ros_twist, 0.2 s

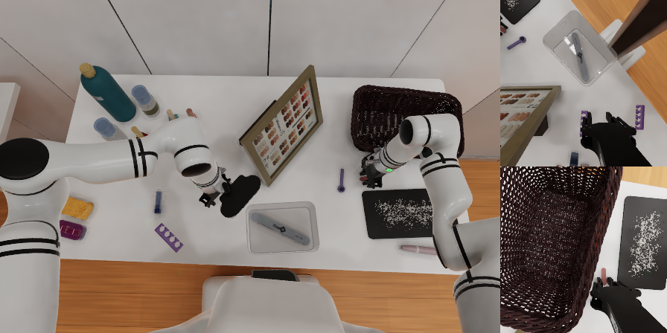R 386 -296 13, 0 0 -100, -98 -18 0, 23. L 311 117 88, 0 0 -100, -77 64 0, 42. Camera 145 4 850, 31 4 -95, 3 -100 -3

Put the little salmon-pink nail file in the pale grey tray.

right_twist: {linear: {x: 0.000, y: 0.000, z: 0.000}, angular: {x: 0.00, y: 0.00, z: 0.00}}
right_gripper: {position: 0.022}
left_twist: {linear: {x: 0.200, y: 0.099, z: -0.074}, angular: {x: 0.02, y: 0.00, z: -0.26}}
left_gripper: {position: 0.043}
